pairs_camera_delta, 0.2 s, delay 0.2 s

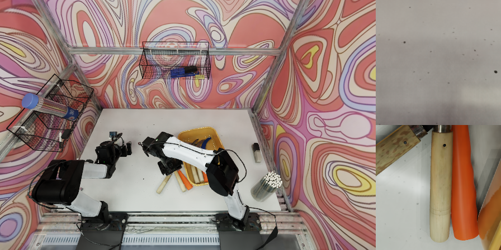R -66 222 791, 15 63 76, 88 -44 18, 31. L -381 108 947, -4 -40 92, 100 -3 3, 93. Camera 883, 0 -64 -77

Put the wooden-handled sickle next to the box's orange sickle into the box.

R: position x=+18 y=+52 z=+8 rotation rx=+2.9 ry=+1.2 rz=+0.7 grip=+2 | L: position x=+0 y=+0 z=+0
